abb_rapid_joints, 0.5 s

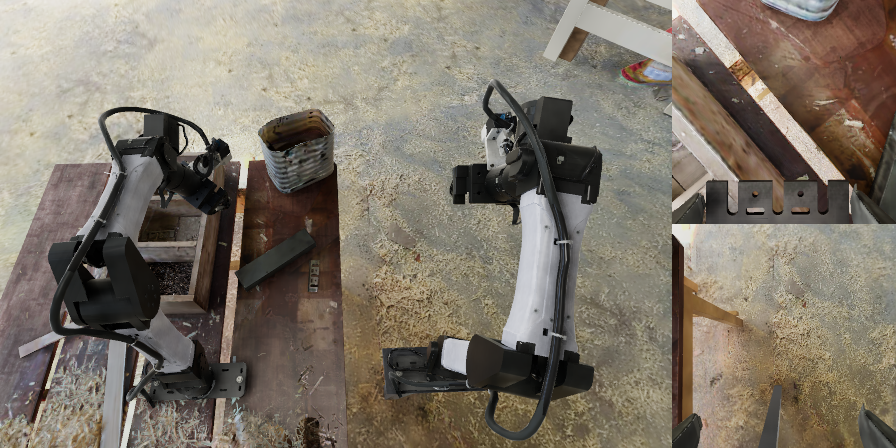R joints -14 78 99 -83 -6 -11, 279 -308 301, 48 0 -88, -2 -100 -1, 92. L joints 4 101 87 -61 16 42, 386 238 142, 27 -26 -93, -65 -76 3, 82. Camera -90 -29 866, 47 -2 -88, -4 -100 0
T_ROB_R: MoveAbsJ [-13.8,78.0,98.7,-83.5,-6.3,-10.9], vmax, fine, tool0;
T_ROB_R: g_MoveTo 91.8;
T_ROB_L: MoveAbsJ [3.5,100.6,86.5,-61.0,16.4,41.6], vmax, fine, tool0;
T_ROB_L: g_MoveTo 81.9;

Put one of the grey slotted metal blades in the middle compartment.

T_ROB_L: MoveAbsJ [13.6,91.9,80.2,-59.3,9.9,25.9], vmax, fine, tool0;
T_ROB_L: g_MoveTo 76.0;
